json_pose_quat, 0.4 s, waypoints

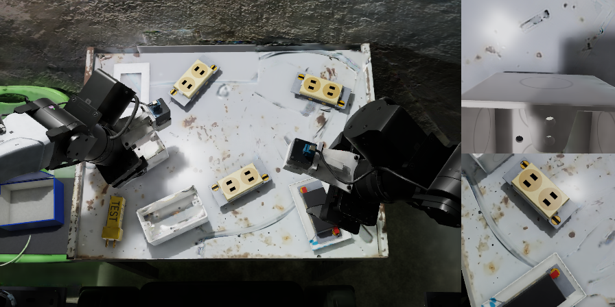R 182 -114 806, 16 51 -84, 96 -27 1, 80. L 264 197 681, 15 -20 -97, -82 -57 -1, 61. Camera -1 -8 1504, 31 4 -95, 1 -100 -3
{"right": {"position": [0.182, -0.114, 0.806], "rotation": [0.163, -0.765, -0.580, -0.227], "gripper": 0.080}, "left": {"position": [0.264, 0.197, 0.681], "rotation": [0.057, 0.879, -0.459, 0.114], "gripper": 0.061}}

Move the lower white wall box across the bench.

{"left": {"position": [0.264, 0.198, 0.681], "rotation": [0.057, 0.879, -0.458, 0.116], "gripper": 0.081}}
